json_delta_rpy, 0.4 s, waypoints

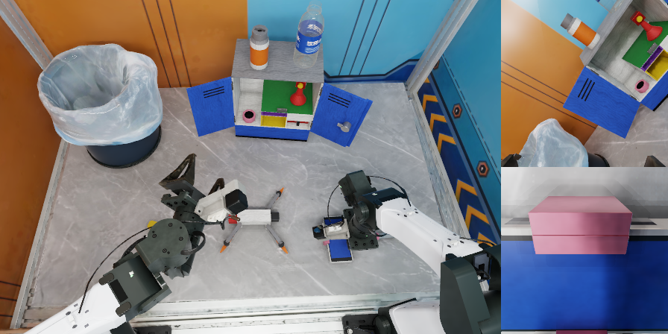R 222 -270 16, 1 -10 -99, 100 1 1, 43. L 287 90 307, 96 -26 -7, -20 -53 -82, 84. Camera 2 18 860, 47 -3 -88, -5 -100 0

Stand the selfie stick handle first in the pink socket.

{"right": {"position": {"x": 0.0, "y": 0.0, "z": -2.0}, "rotation": {"roll": 0.1, "pitch": 0.0, "yaw": 0.0}, "grip": 0.00}, "left": {"position": {"x": -0.1, "y": 0.2, "z": -1.0}}}
